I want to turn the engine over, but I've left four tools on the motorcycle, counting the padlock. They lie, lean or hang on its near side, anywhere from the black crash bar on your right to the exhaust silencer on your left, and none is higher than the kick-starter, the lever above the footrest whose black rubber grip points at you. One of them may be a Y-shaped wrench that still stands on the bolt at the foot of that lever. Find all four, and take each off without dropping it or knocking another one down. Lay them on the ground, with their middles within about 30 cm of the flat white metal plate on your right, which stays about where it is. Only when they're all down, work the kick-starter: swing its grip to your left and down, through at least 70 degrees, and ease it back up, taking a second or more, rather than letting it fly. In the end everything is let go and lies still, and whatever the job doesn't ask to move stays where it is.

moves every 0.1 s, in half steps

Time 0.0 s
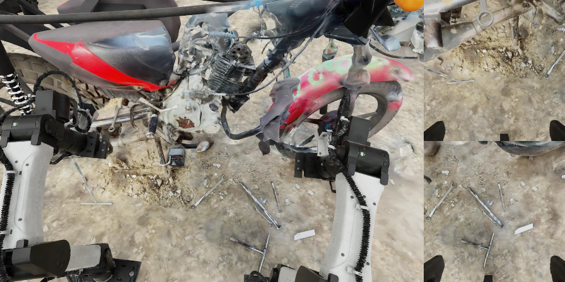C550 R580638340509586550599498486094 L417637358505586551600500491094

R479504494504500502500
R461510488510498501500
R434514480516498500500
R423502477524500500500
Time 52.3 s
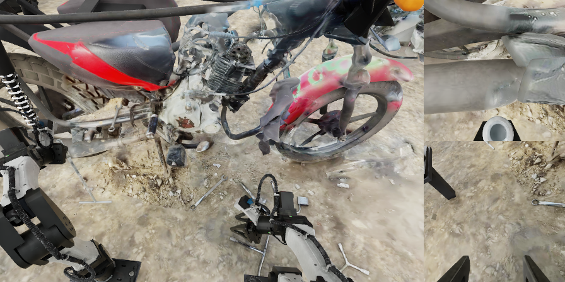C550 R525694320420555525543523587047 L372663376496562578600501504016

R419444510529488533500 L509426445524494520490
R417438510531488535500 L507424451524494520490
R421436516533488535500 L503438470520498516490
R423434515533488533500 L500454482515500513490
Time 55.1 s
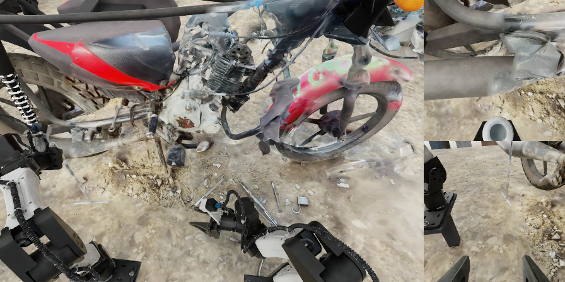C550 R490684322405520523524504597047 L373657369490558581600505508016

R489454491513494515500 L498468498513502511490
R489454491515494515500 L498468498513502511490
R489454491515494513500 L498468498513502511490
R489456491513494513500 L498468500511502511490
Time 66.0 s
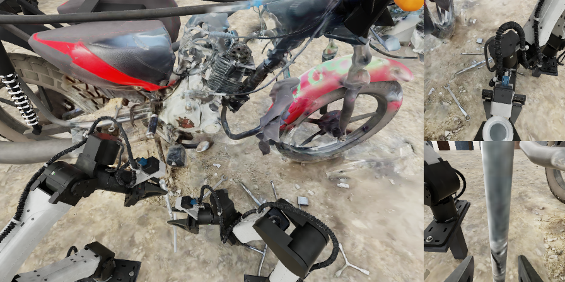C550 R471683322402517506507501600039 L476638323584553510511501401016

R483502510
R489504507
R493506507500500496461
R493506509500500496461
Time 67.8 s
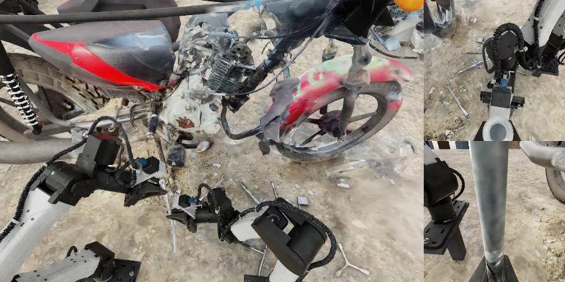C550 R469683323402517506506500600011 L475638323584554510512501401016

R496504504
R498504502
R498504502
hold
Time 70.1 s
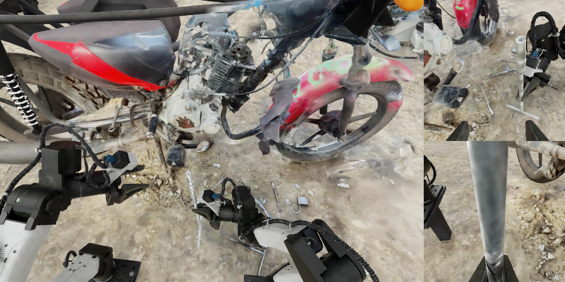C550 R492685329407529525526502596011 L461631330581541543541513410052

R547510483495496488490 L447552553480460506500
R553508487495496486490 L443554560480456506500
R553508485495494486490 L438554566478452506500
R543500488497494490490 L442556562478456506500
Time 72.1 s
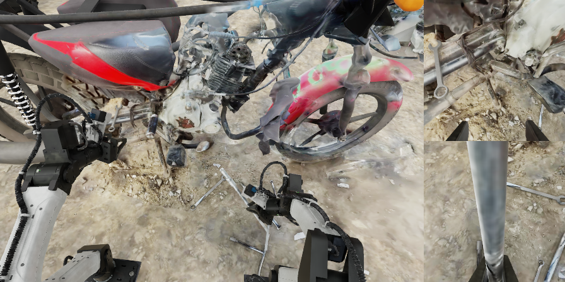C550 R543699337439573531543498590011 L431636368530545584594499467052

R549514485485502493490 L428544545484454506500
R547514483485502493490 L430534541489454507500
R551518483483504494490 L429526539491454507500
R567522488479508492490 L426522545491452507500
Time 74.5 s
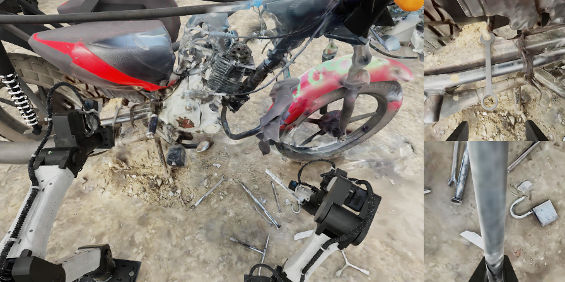C550 R607722348490597520563491577011 L418640380503550586600498498052

R558528492487512493490 L485514495494492505500
R558528492487512491490 L485514495494494505500
R562530492487512491490 L487514495496494502500
R574536497485514489490 L488514497496494502500
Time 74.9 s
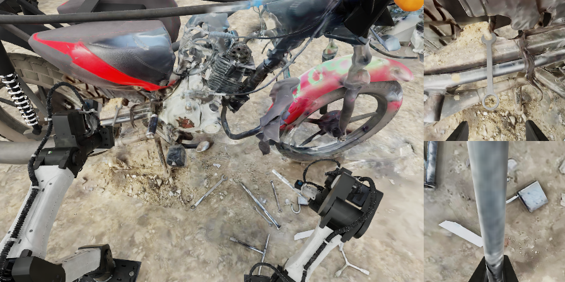C550 R615725350497598518565489575011 L418640380502550586600498498052

R560530492487514493490 L490514497494494503500
R561528490485514491490 L487514495496494502500
R563528490485516491490 L489514495494494503500
R576536495483518490490 L490514497496494504500
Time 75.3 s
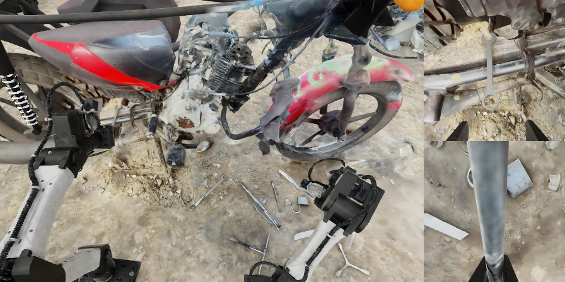C550 R626730353505599515567486573011 L418640380502550586600498498052

R555530485485516493490 L487514495496494504500
R557532483483518494490 L487514495496494504500
R561532482483518492490 L487514495496494502500
R576536493481520490490 L490514497494494503500
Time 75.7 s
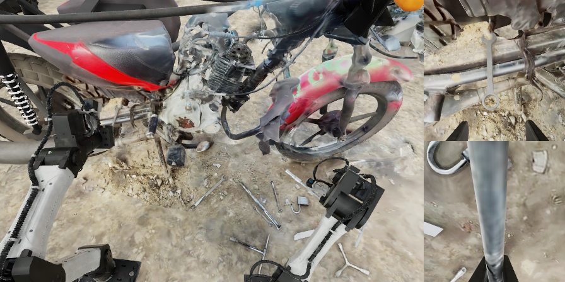C550 R639735357513598512570482569011 L418640380502550586600498498052

R556528481483518494490 L490514497494494505500
R556530475481520494490 L490514497496494504500
R558532472480520496490 L487514495496494504500
R571538481479522494490 L485514495496494502500
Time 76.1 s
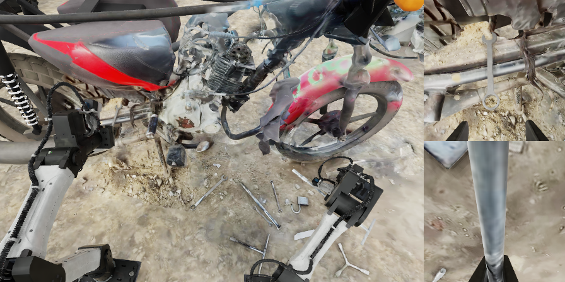C550 R650739360520598509572479566011 L418640380502550586600498498052

R566554478477520494490 L487514495496494502500
R551562467478520498490 L489514495496494502500
R534564461476518502490 L489514495496494502500
R516552456478516506490 L489514495496494502500
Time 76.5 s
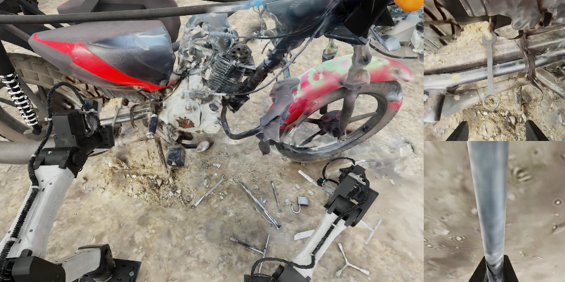C550 R660748363525597505574477563011 L418640380502550586600498499052

R508544457480514506490 L489514495496494504500
R502534458484512506490 L489512495496494504500
R505532463486510505490 L489512495496496502500
R505532463486510505490 L489512495496496502500
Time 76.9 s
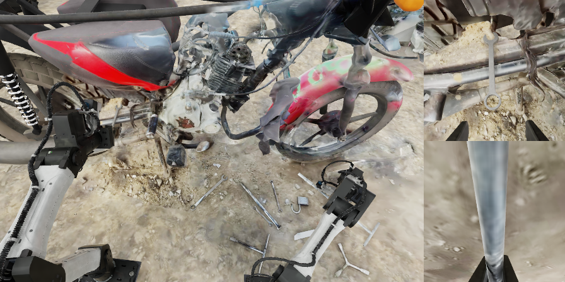C550 R661753362525597502575479563011 L418640380501550586600499499052

R505530463486510505490 L494512497496496502500
R500524462486510505490 L494512497496496502500
R498522462486510505490 L492512497496496502500
R498522462486510505490 L491512495496496502500
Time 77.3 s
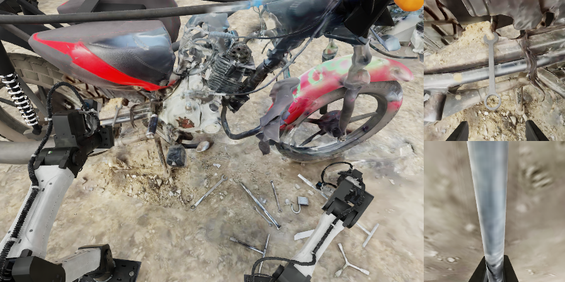C550 R661756363525597502575480562011 L418640380501550586600499499052

R498524462486510505490 L492512497496496502500
R498524460486510505490 L494512497496496502500
R496518460486510505490 L494512497496496502500
R496512460486510505490 L492514497496496502500
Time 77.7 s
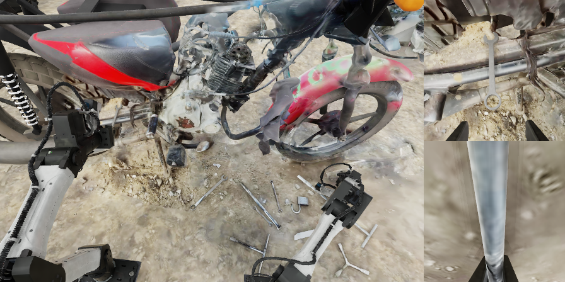C550 R661759362524597501576480562011 L418640380501550586600499499052

R498508462486510505490 L491512495496496502500
R499506464486510505490 L491512495496496502500
R498508462486510505490 L494514497496496502500
R494510458486510505490 L494512497496496502500
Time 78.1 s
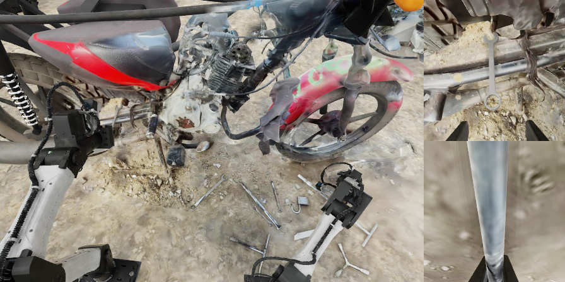C550 R662758363525597502576479562011 L418640380501550586600499499052

R492510457486510505490 L492512497496496502500
R492512457484510506490 L491512495496496502500
R492512455485510507490 L491512495496496502500
R492512455485510507490 L494512497496496502500
R492512457487510507490 L494512497496496502500
R492512459486510505490 L494512497496496502500
R492512459486510505490 L491512495496496502500
R492512459486508505490 L491512495496496502500
R492512457487508507490 L494512497
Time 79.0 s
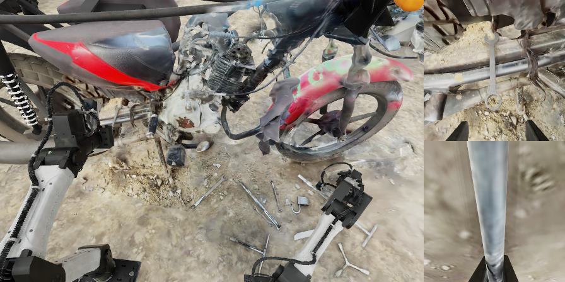C550 R662758363525597502576480562011 L417640380501550586600499500052

R490512457485508507490 L494512497
R490512457485508507490 L494512497
R492512457487508507490 L494512497
R492512459486508505490 L496512496
R492512459486508505490 L496512496
R490512459487508507490 L496512496
R490512457485508507490 L496512496
R490512457485508507490 L496512496
R492512459487508507490 L498512496
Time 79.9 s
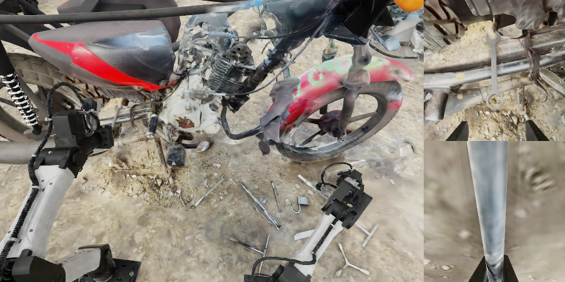C550 R662758363525597502576480562011 L417640380500551586600499501052

R492512459486508505490 L498510496
R492510459486508505490 L498506496
R492512459487508507490 L500504498
R490512457485508507490 L500504498
R490518457485508507490 L499514512494500501500
R492524459485508507490 L499524528490500501500
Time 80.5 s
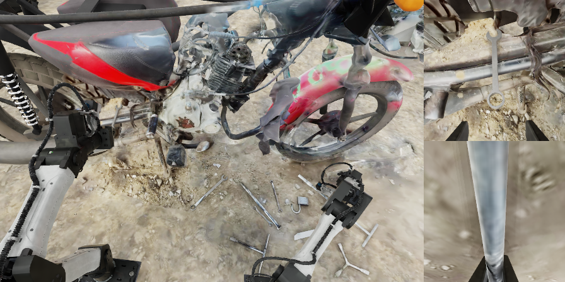C550 R662758363525597502576480562011 L417642381499552585600499501052

R492526459485508507490 L500532542486502499500
R492526459487508507490 L501526550486502499500
R492520459487508507525 L501508550492502501495
R492518459487508507525 L503500548494502501495
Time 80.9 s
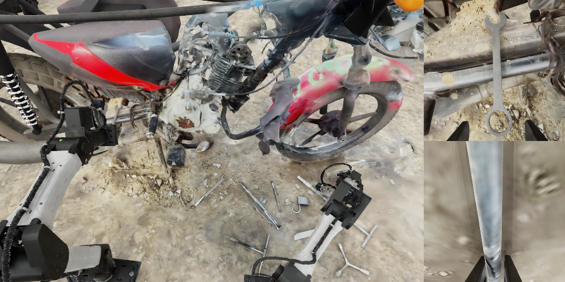C550 R663759363525597502576479562025 L416650388500560580600499501049

R490518459487508507520 L502500538
R483524453485508509500 L503498530496502500500
R483526451483508510500 L502492518
R481526452483508510500 L503484512
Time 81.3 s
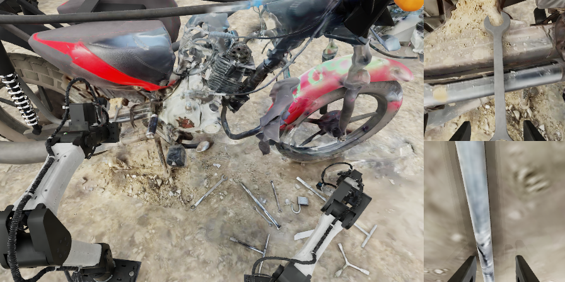C550 R663759364526597502576478562035 L416652392500563578600499501047

R481504454485508507500 L503484506
R478482454487508507500 L502484504
R476454454489508507500 L504486504502502500460
R478422460492506503500 L504484504502502500460
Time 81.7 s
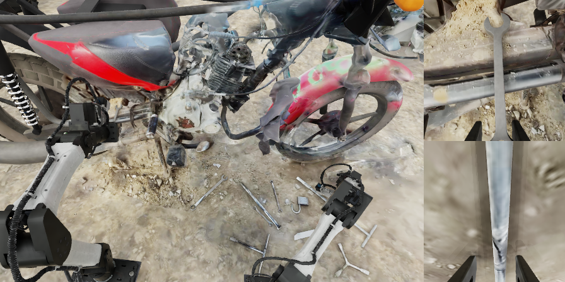C550 R661757361524597500576481562035 L416652392500563578600499501024

R487402471496506498500 L504484504502502500473
R490396475498506496500 L504484504502502500481
R487404473500506496500 L502484504502502500481
R481414468498506498500 L504484504502502500481
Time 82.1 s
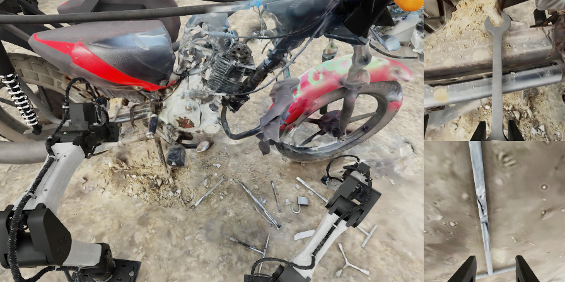C550 R662740362529596505575474561035 L416652392500563578600499501020

R481448466494506501500 L504484504
R487444469496506498500 L502486504
R487438467498508498500 L502486504
R485424465500508496500 L502484504
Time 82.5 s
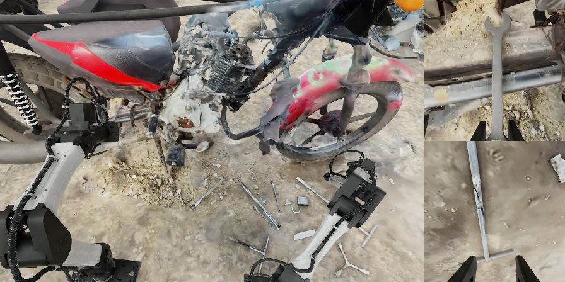C550 R662730362532594508574470560035 L416652392500563578600499501020

R489436471500508496500 L504486504
R491430473501508494500 L504486504
R491432473502508496500 L504486504
R489428467502508496500 L502486504
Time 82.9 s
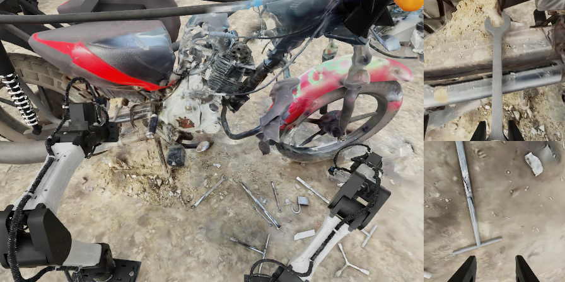C550 R663717363537592513572463558035 L416652392500562578600499501020

R489446469500508498500 L502486504
R489440469500508496500 L504478500504502500490
R489438467500508496500 L503472494506502501490
R489430465502508496500 L503464488508502501490
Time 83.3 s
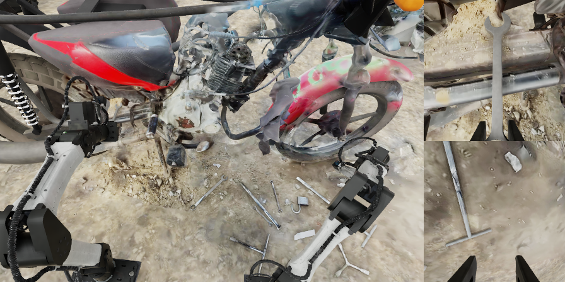C550 R663706364542589518570456556035 L416651392500562578600499501020

R489446465500508498500 L503464490508502501490
R489442465500508498500 L503462472512500501490
R488444463500508498500 L504460455516500500490
R488452461498508500500 L503462449516500500490
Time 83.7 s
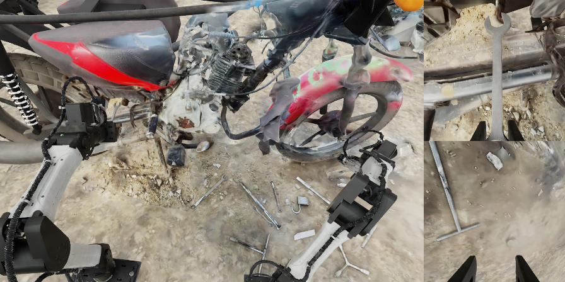C550 R664694364548585523567448553035 L416648389500560580600499501020

R486454461498508502500 L502476440514500501490
R486462461496508502500 L500488438512500501490
R486482459493508507500 L501496430512498501490
R488494461493508507500 L501492430514500501490
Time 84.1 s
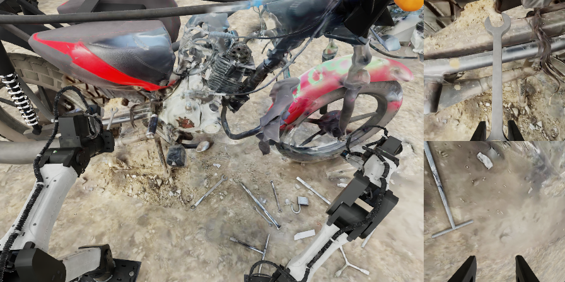C550 R664688364550583525565445552035 L417647378499556583600499501020

R488502461491508507500 L499488450514500501490
R490500463493508507500 L498490458512498501490
R490502463493508507500 L499494466510498501490
R490502463493508507500 L499500466508498501490
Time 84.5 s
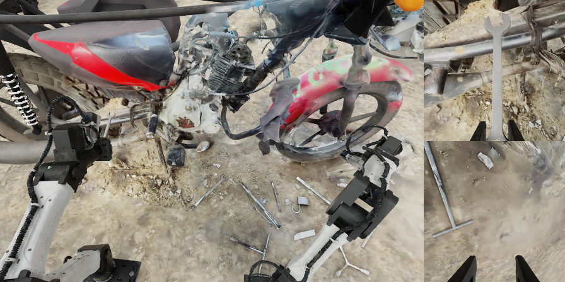C550 R664688364550583525565445552035 L417646372499552585600500502020

R490502463493508507500 L497494468508498501490
R490500463493508507500 L498494476508498501490
R490500463493508507500 L496498478
R491502467493508507500 L496504478
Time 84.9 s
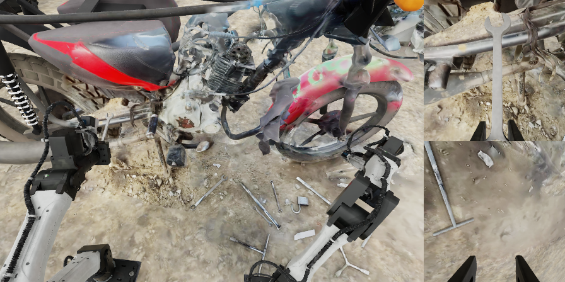C550 R664687363550583525566445551035 L417645368499550587600500502020

R489508471493508507500 L496504476
R489510473493508507500 L496504474504498500490
R489508473493508507500 L496506474
R490508475493506507500 L496506480
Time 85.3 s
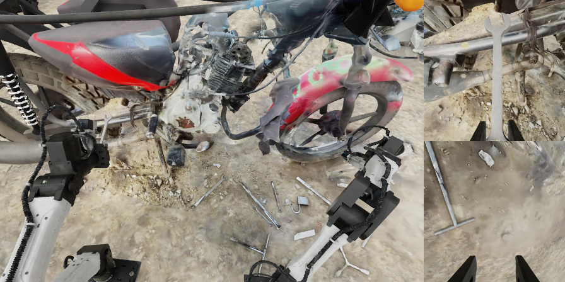C550 R664687363550583524566446551035 L417644366498548588600500502020

R490508475493506507500 L499506486
R492508475492506505500 L499508490
R492506477494506505500 L499508490
R492506477494506505500 L499508490
R492506477494506505500 L499508490
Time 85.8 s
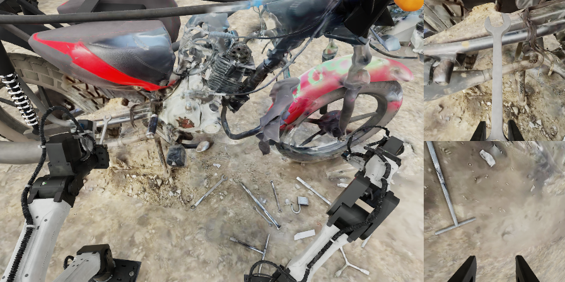C550 R664687362549584524566446552035 L417645365498548588600500502020

R492506477494506505500 L499506492
R492506477494506505500 L497504494
R492508477494506505500 L497504494
R494510480494506505500 L500504496
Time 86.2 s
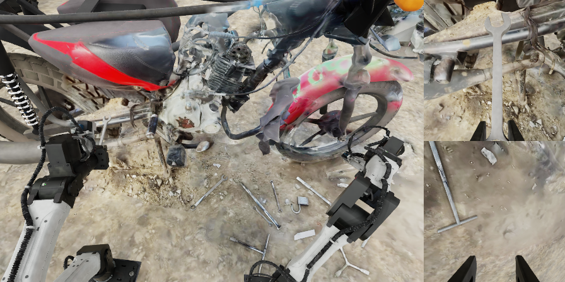C550 R663687361549584523567447551035 L417645365498548588600500503020

R497510486496504504500 L502504496
R497508492 L502504496
R497508494
R497508494
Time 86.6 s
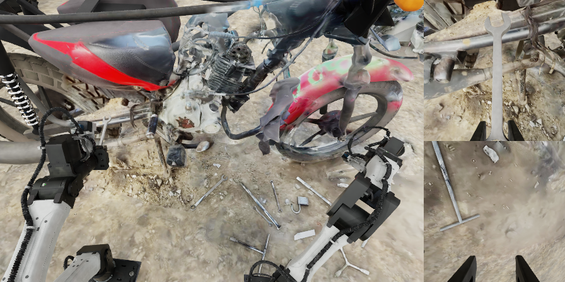C550 R663687360549585522568448551035 L417645365498548588600500503020

R498506496
R498506496
R498508496
R498506496
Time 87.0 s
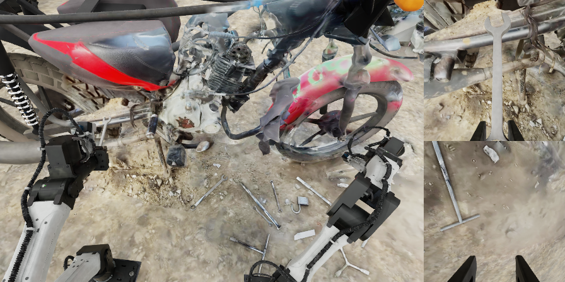C550 R663687360549585522568448551035 L417645364498548588600500503020

R498508496
R498506496
R498508496
R498506496
R498506496
R498506496
R498506496
R498506496 L519506490500506502490
R498506496 L538512478500512502490
R500506496 L559520464500520504490
R500506496 L572522459500524504490
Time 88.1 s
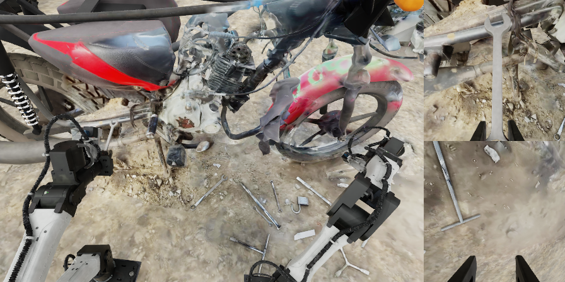C550 R663687360549585521569448551035 L423647361504547588600500495020

R500506498 L570526457500522504490
R500506498 L568530457498520504490
R498506498 L564532460499520506490
R500506498 L564532460499518506490
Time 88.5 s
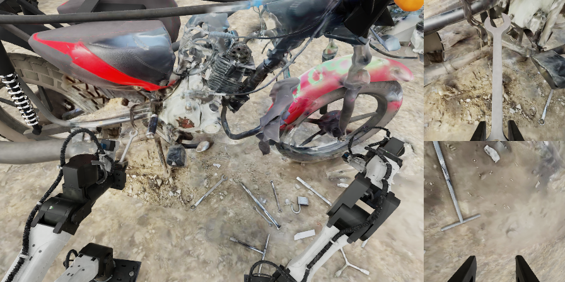C550 R663687360549585521569448551035 L436652353518547587598502478020

R498506498 L538522474499510506490
R500506498 L538524476499508506490
R500506498 L544526476499510506490
R498506498 L557530470499514506490
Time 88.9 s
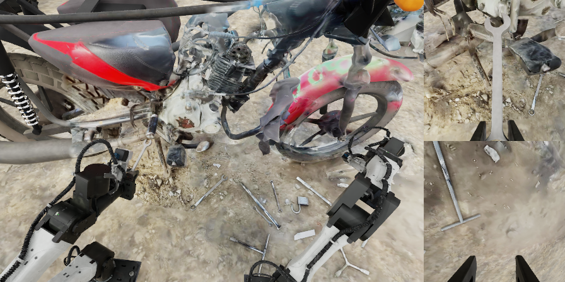C550 R663687360549585521569448551035 L446656348527548583594504467020

R498506498 L561530470501516506490
R498506498 L558528474503512506490
R498506498 L562528476502514504490
R498506498 L541512490506506501490
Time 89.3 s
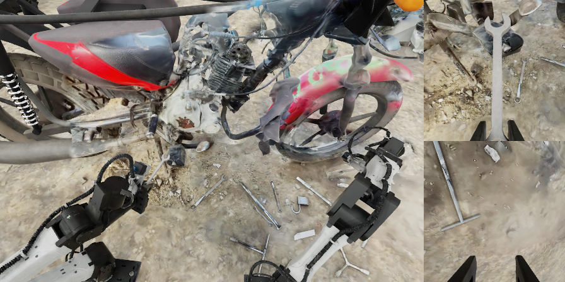C550 R663687360548585521569448551035 L457663341536552577589506454020

R500504498 L544506496508506499490
L556512497508508499490
L575522489506516501490
L558516494506510499490
